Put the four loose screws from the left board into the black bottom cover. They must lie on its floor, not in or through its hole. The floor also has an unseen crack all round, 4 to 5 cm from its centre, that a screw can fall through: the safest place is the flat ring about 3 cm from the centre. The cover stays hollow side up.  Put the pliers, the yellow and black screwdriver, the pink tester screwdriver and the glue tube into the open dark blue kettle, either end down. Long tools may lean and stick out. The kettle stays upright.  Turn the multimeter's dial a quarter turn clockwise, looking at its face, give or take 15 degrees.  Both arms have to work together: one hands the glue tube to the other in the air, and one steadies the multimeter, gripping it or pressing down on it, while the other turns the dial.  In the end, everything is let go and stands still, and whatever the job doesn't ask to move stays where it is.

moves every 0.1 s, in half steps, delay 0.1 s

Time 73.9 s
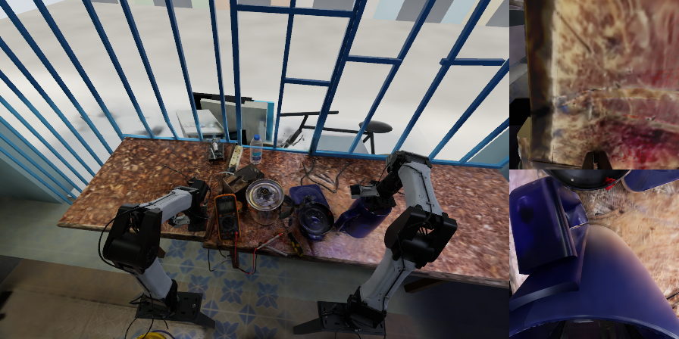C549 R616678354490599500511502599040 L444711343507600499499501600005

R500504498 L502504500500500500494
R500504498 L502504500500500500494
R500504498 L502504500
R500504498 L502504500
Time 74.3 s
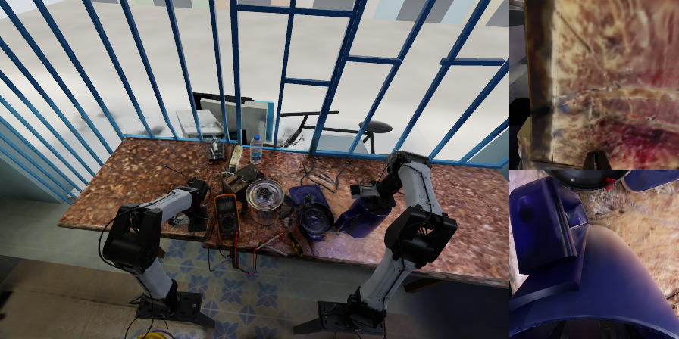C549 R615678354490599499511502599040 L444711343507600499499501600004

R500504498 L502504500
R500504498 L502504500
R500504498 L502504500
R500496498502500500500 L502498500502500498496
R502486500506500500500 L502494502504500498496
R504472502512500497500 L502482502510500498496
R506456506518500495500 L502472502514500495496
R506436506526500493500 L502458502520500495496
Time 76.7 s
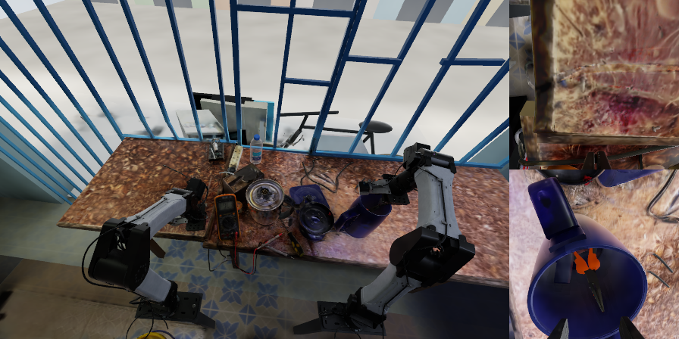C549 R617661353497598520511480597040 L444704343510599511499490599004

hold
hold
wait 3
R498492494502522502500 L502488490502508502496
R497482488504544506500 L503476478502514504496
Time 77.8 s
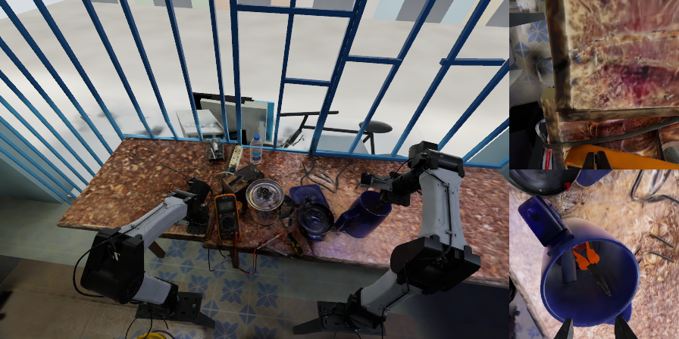C549 R616652349502596530554474580029 L453698336507599508529490595004

R494474468510626532494 L601462441505612522496
R494476464512630535500 L609464441509620522496
R496474464514628535500 L617470438513624521496
R496474466514628537500 L623476440515624519496
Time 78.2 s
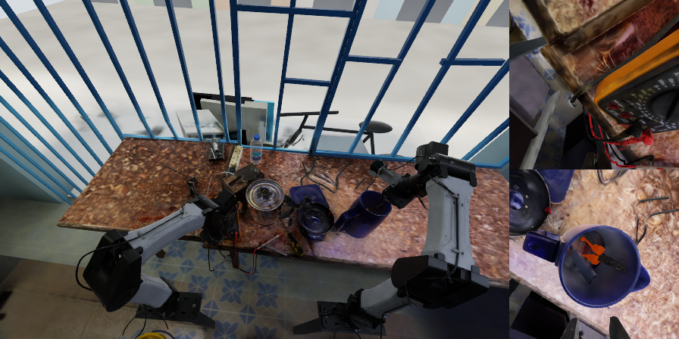C549 R615647344505594535589480540025 L473693328505599509575491565004

R499476470516620537500 L634486445517622517496
R501482472514614537500 L638494451517618517496
R503494482509582526500 L645496467521610513496
R508502492503552516500 L649494481522604509496
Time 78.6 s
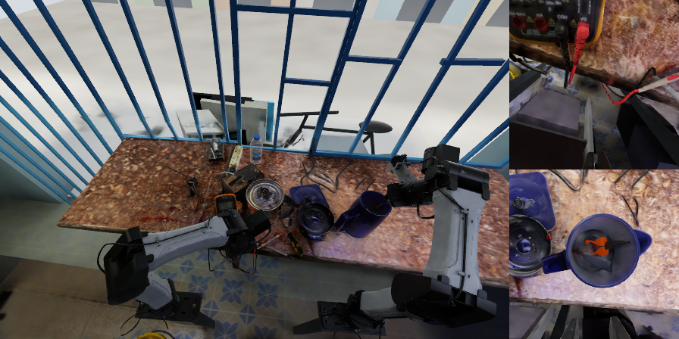C549 R613641339509591540599497486025 L501691317505599513600495501004

R508512500498530508500 L651494509524592501496
R510514502496518502500 L656494531524584497496
R510514502496512500500 L661492558528574491496
R508514502496508498500 L670490574529570487496
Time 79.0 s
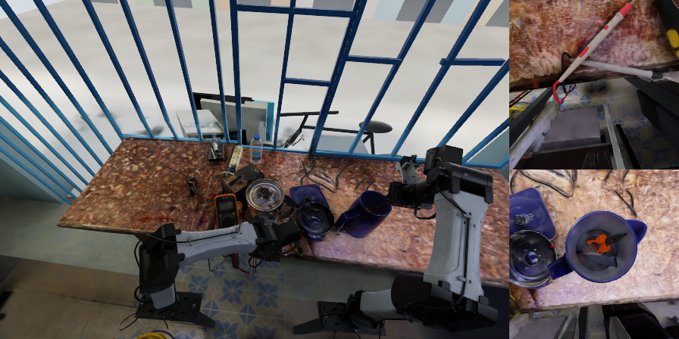C549 R613641338509591540598499478025 L523689318512598518594495466004

R506512504 L674490586531566480496
R506506506 L675490594533562476496
R506502508 L671492600535560474496
R504500508 L667496604535556474496
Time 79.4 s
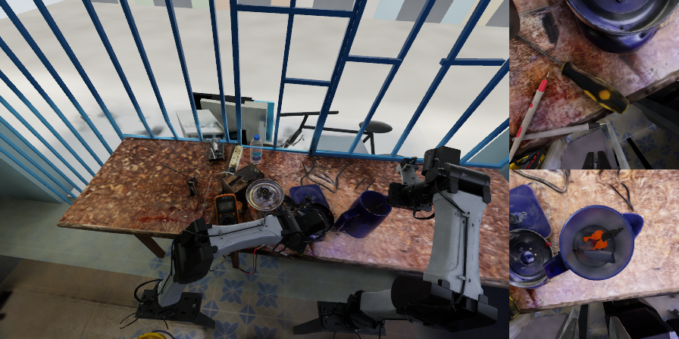C549 R614643338511592537597498475025 L549687329527593525579493439004

R502502506 L657502603535552474496
R500502506 L647506597535550474496
R500502504 L624512588535544476496
L610510583533540476496
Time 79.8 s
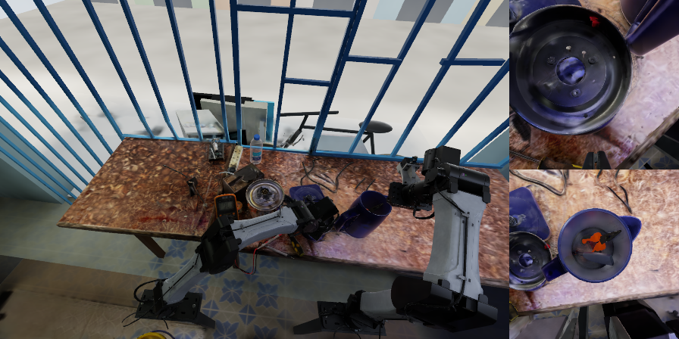C549 R615643338512592538597498475025 L570688343542585530563496422004

L585518568529530481496
L571524557525524483496
L550538536517516487496
L539544522512512489496
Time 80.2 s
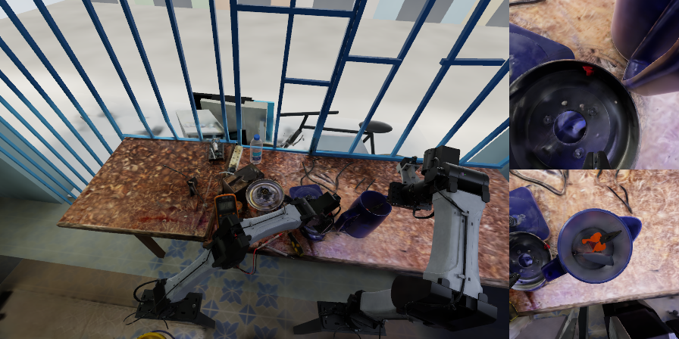C549 R615643338512592538597498475025 L578693350549580534554502416004

L529548515508508492496
L518556509504506496496
L518546509502506496496
L520532509502506494496
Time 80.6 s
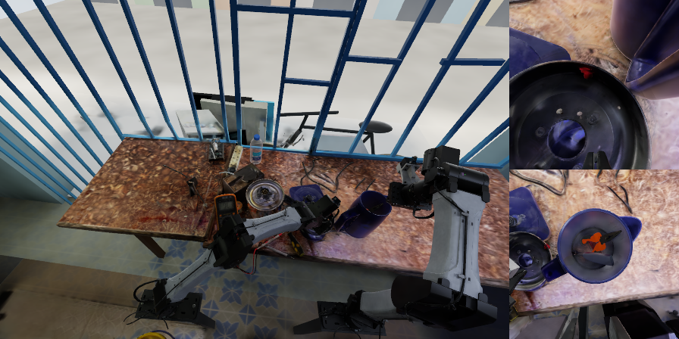C549 R615643338512592538597498475025 L578698350549580533553503415004

L521522511504504492496
L521516511504504492496
L519516511504504494496
L519512511504504494496
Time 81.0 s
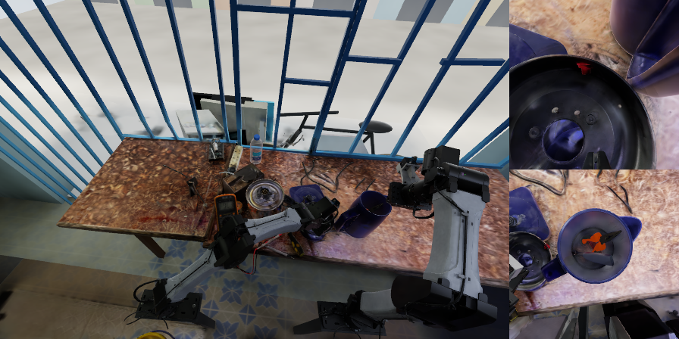C549 R615643338512592538597498475025 L578699350550580533552503415004

L517512511504504494496
L512506509502502496496
L510496506
L508492504
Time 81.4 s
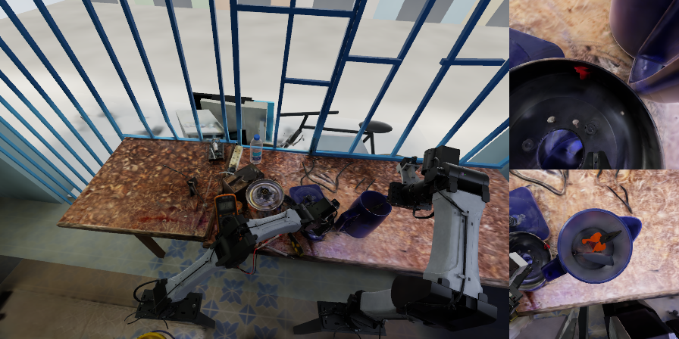C549 R615643338512592538597498475025 L580701351551579533551503414004

L506490500
L502494500
hold
hold
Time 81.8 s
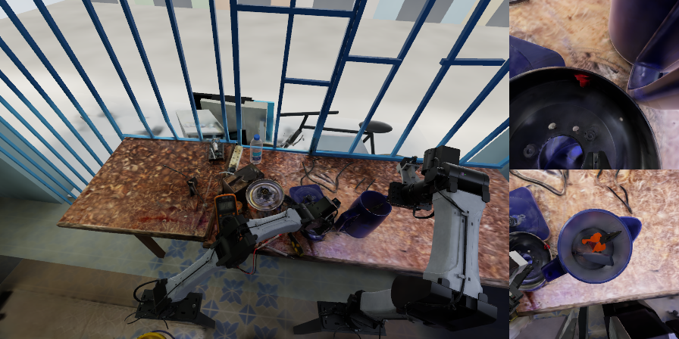C549 R615643339512592538597498475025 L581700352553578534551502414004

L500500498500500500496
L502502500502500498496
L500508498
L498514496500500500496
L494516494
L496508496
L496508496500500502514
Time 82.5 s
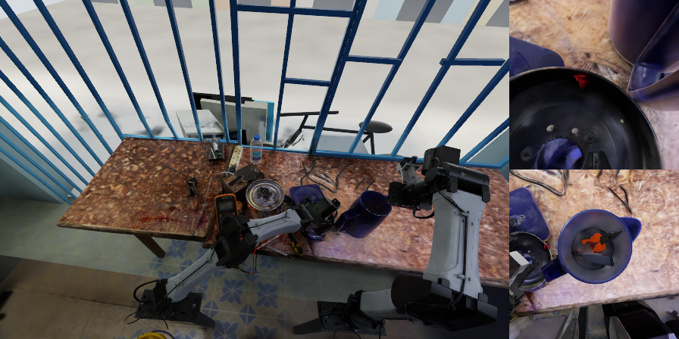C549 R615643339512592538597498475025 L581701352553578534551502414004

L496508496498500502509
L496508496498500502506
L496508496
L494508496
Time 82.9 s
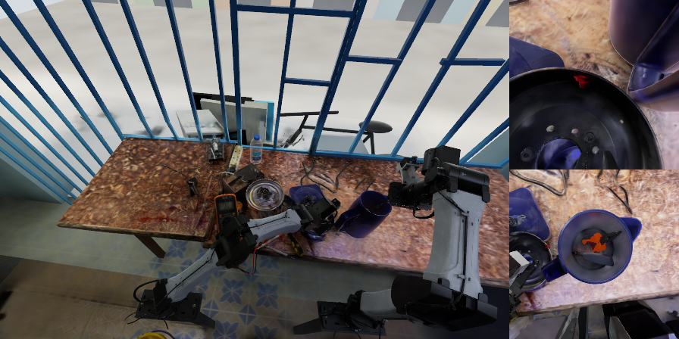C549 R615643339512592538597498475025 L581701352553578534551502414013

L496508496
L496504496
L496500498
L494502496498500504500
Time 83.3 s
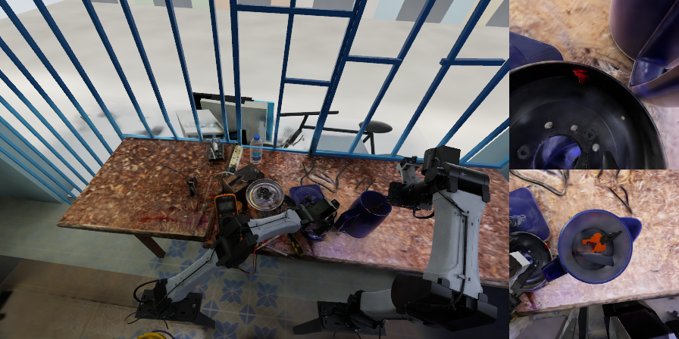C549 R615643339511592538597498475025 L580703351552579533551502414013

L492492494
L492478494498500504500
L492460494
L492440494498500504500
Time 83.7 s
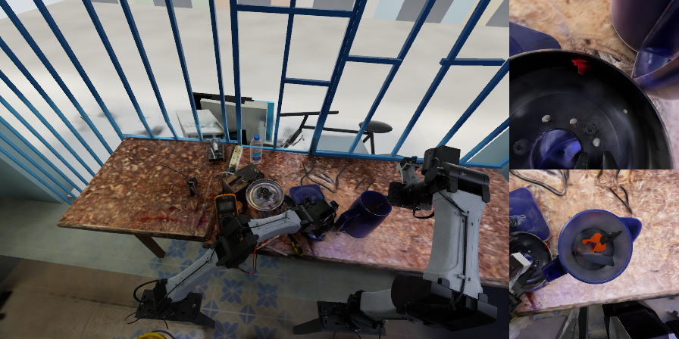C549 R615643339511592538597498475025 L578704350549581532551503414013

L487420489500502506500
L481410481500504508500
L450418458499512518500
L425416442497516526500
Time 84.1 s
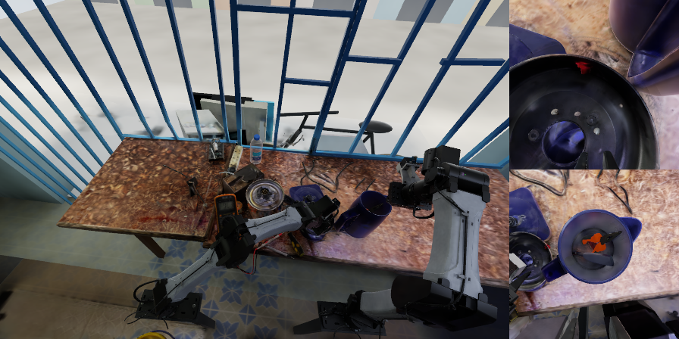C549 R615643339511592538597498475025 L576699349546584530550504413013

L396406425497524530500
L380406414496530534500
R502498502 L358414411494532536500
R506498506502500498500 L348422415492532534500
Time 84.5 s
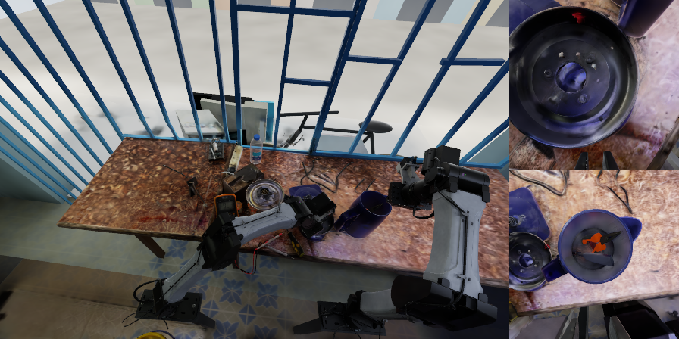C549 R615643339511592538597498475025 L560688339536590523539509408013

R473504517504486496500 L336430422490532533500
R439512529506474492500 L330430430487530529500
R394520541506456490500 L331430436485528523500
R370522542509450488500 L325432442483524521500
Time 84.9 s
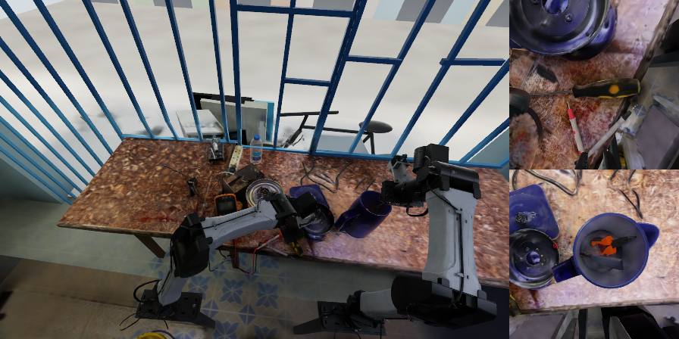C549 R605645343506592538599497489025 L537679327525596514524508403013

R358518541515446485500 L323438442479520515500
R352516539519446485500 L325444438475518513500
R352516537523450487500 L329456446470508507494
R350514537527452489500 L335464452466502504494
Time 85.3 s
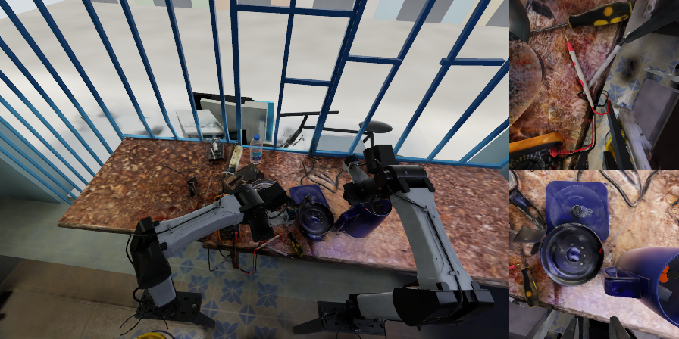C549 R573651348495590542595492530025 L508670322521598502519498402007

R349516533530456491500 L348480469460488498500
R347514533532458492500 L363488483456480494500
R345516531534462496500 L386498504453470484500
R341520530534466498500 L405502519451464478500
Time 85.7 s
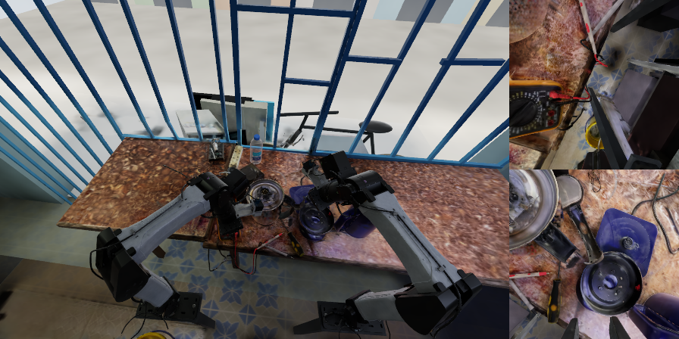C549 R548653349485586549584485553025 L487669326524597491533483407004

R339522522536470500500 L424508540453460470495
R335516516538472504500 L441516557452458464495
R336514510539476510500 L457524572456462462500
R338514506537480512500 L470518582464466460500
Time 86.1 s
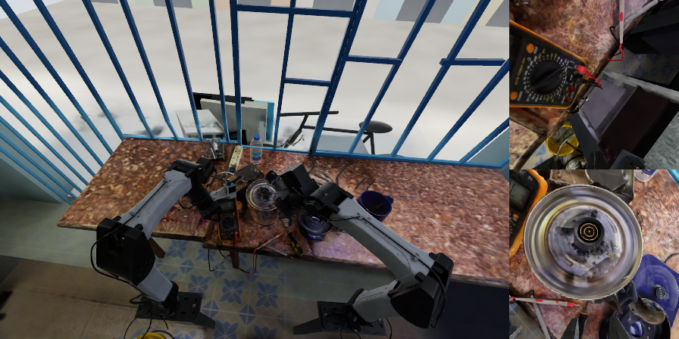C549 R519658347473579554569477569025 L472675340541589480553459426000

R348528501533486514500 L486512575474474461500
R356542499529490513500 L495508564480480463500
R378560500523496511500 L500508548482486469500
R392570503518500509500 L500508544487488475500
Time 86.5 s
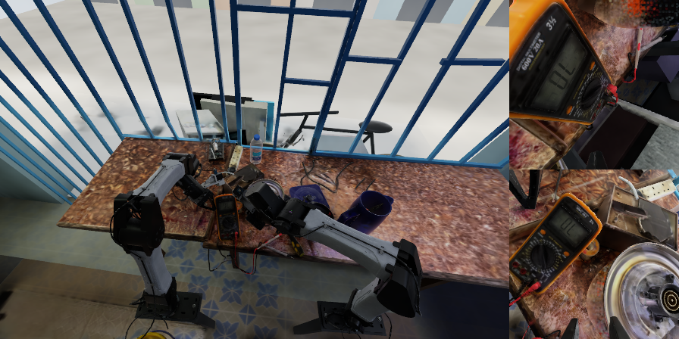C549 R492668342463573558558470576025 L467681356557579478555442440000

R416574506514504509500 L503500524489492481500
R432574507512508507500 L506490508493496486500
R448566509510510508500 L510480496496498490500
R458558510510510508500 L510478494496500492500
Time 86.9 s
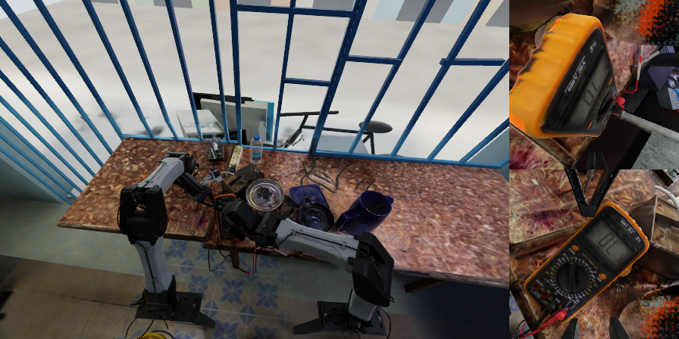C549 R482681340462572558556467576025 L466683359561576478555439442000

R470558505508508506500 L508480494496500492500
R478562503504508502500 L508480494496500492500
R486542507504508502500 L506484490494500494500
R494522510504510504500 L503490488494500496500
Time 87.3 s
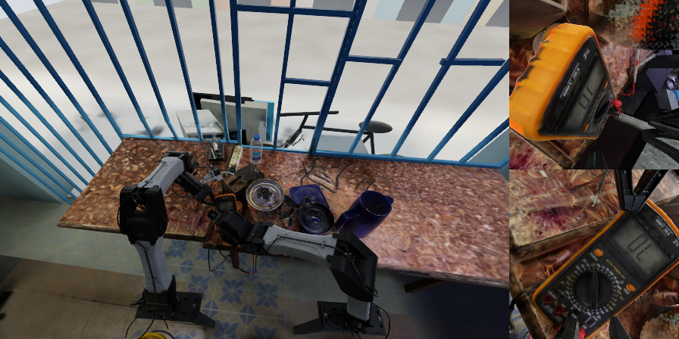C549 R478690339463572558554466577025 L467681359563575478553438442000

R501504512506510506500 L502494490494500498500
R501498514506510506500 L500498494
R503498512504508506500
R502500510504508506500
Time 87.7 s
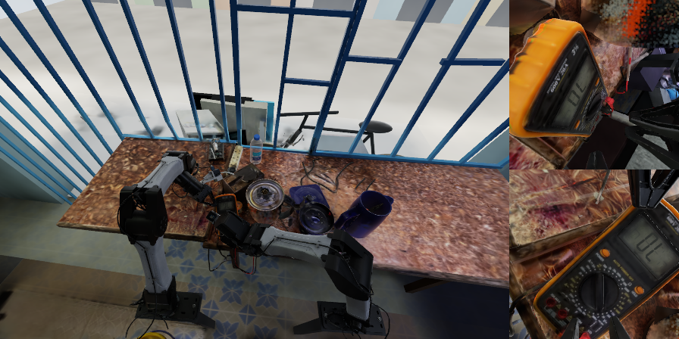C549 R477691339463571560556466575025 L468680357564573476553436444000

R502502508504506504500
R504502506502506502500
R502500504
hold
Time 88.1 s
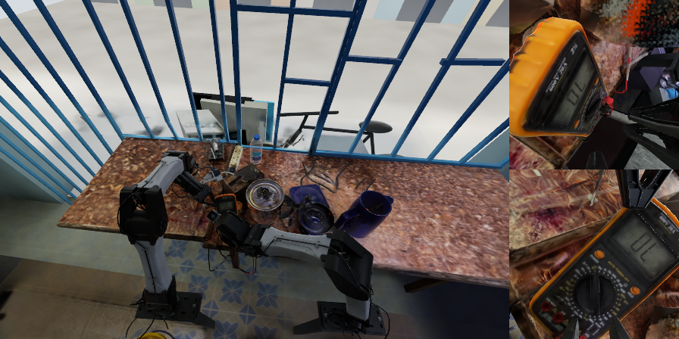C549 R478691340464570562559466573025 L468680357564573476553436444000

hold
hold
hold
R496500500500498502500 L502516510506500500500
R492496500 L505530516510500500500
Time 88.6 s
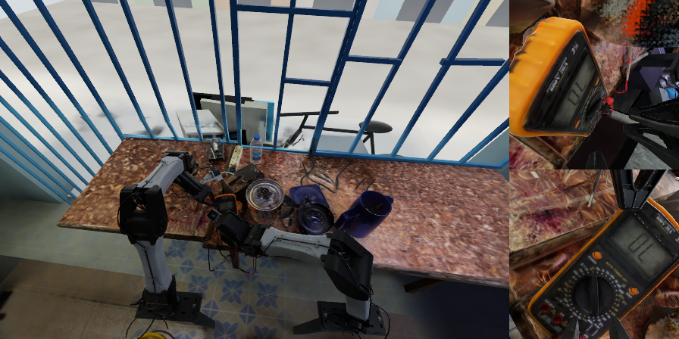C549 R477690341463569562559466573025 L467681358564574477553437443000

R490506506502496504500 L506546510506500500500
R489518513 L508558500
R491534520502494500500 L508558498
R493544522500494498500 L506554498
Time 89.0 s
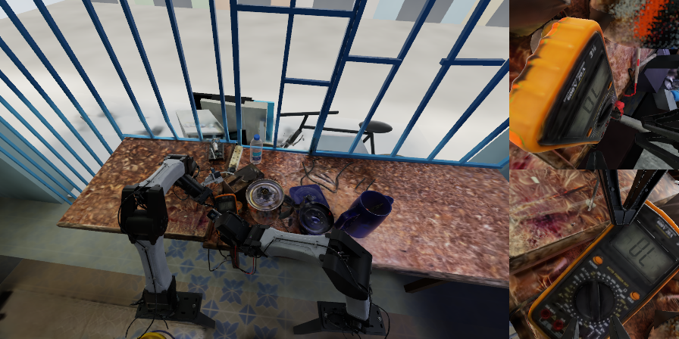C549 R476692341462568563560466573025 L467687358564574477553437443000

R497542522500494496500 L500546498498498500500
R497534522500494498500 L498544494
R497526518500494498500 L500532494
R497524514500494498500 L500528494
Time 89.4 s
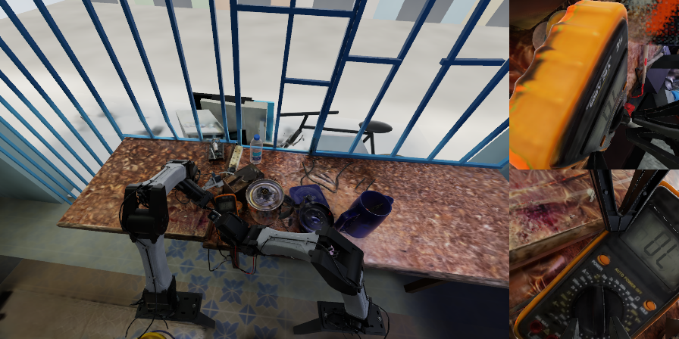C549 R476699344463569562559465573025 L468691357565572477552435444000

R498518510500494498500 L498526498
R500510506 L496526498500502506500
R500506504 L496526498500502506500
R500504504 L496526498500502506500
